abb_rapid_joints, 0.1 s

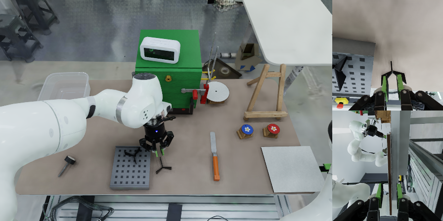R joints -24 61 -44 -94 48 41 -93, 296 -645 2, -2 100 1, -1 1 -100, 28. L joints -27 5 -12 -123 -17 116 -48, 335 38 63, -33 -10 -94, 29 -96 0, 20. Camera 1 -1 867, 56 1 -83, 1 -100 -1
T_ROB_R: MoveAbsJ [-23.9,60.6,-44.1,-93.7,48.3,41.0,-92.7], vmax, fine, tool0;
T_ROB_R: g_MoveTo 27.8;
T_ROB_L: MoveAbsJ [-27.2,4.7,-11.9,-123.0,-17.5,116.0,-48.3], vmax, fine, tool0;
T_ROB_L: g_MoveTo 19.6;

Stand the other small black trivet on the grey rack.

T_ROB_R: g_MoveTo 27.9;
T_ROB_L: MoveAbsJ [-27.4,5.6,-12.4,-124.3,-17.8,118.3,-48.2], vmax, fine, tool0;
T_ROB_L: g_MoveTo 19.8;
